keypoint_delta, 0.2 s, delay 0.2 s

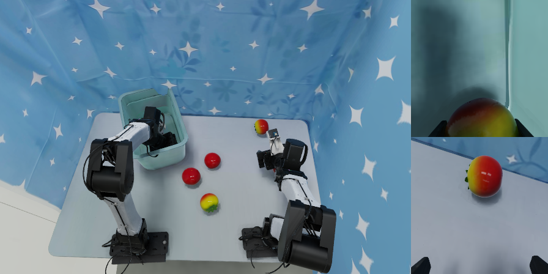R 245 833 446, -7 63 77, 97 -15 21, 95. L -162 878 474, 33 93 15, 91 -35 19, 60. Camera 915, -2 85 52, 100 2 0

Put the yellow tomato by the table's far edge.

R500500500 L501501502483507500511495505
